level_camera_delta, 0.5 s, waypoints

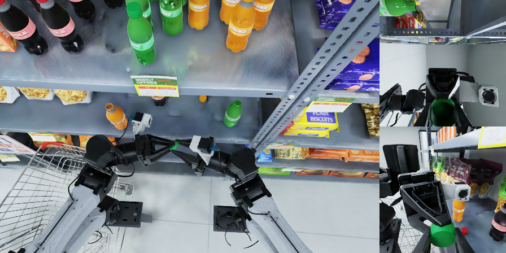R -34 662 205, -94 0 34, 34 0 94, 28. L -53 662 209, 98 1 18, 0 -100 0, 28. Camera 910, 0 93 37, 100 0 0

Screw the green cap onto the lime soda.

R500500500499500500488 L500500500500500500533
